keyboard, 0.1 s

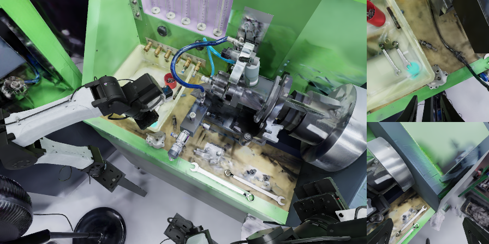R 285 405 0, 76 59 26, 32 0 -95, 95. L -109 659 318, 25 94 24, 56 6 -82, 32. Camera 853, 0 91 41, 100 0 0

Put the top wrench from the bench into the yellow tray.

L> d20 r9 s19 i1 e5 l1
